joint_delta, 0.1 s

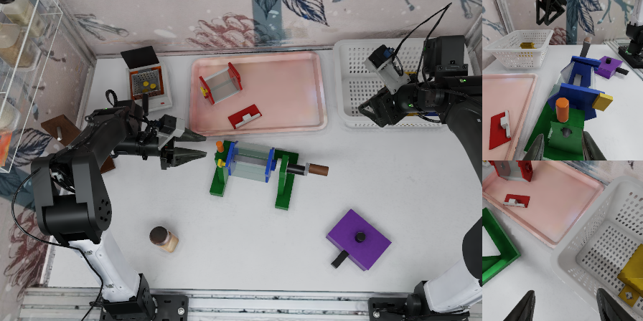R joints 2 100 86 -45 -26 -30, 435 -222 201, 45 45 -77, 64 -77 -7, 60. L joints 6 115 77 -64 76 103, 352 171 156, 3 -97 -24, -100 -3 0, 35. Camera -11 7 905, 40 8 -91, 2 -100 -8

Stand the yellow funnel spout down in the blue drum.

R458545532521584560505 L500500500500500500501
